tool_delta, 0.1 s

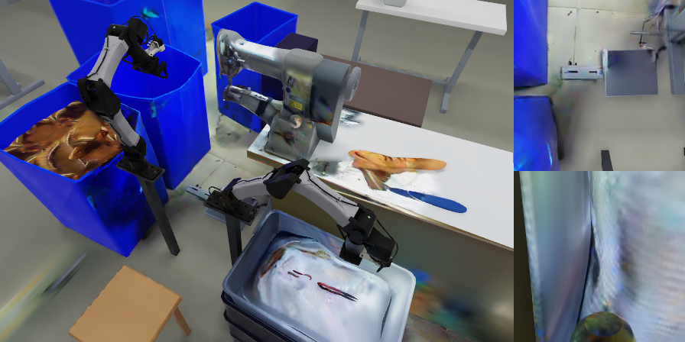R 321 981 498, 18 96 20, -46 26 -85, 28. L -423 715 1185, 24 88 41, 88 -2 -47, 92. Camera 1021, 0 75 66, 100 0 0

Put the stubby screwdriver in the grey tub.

R507527518503497500494 L500500500500500500501
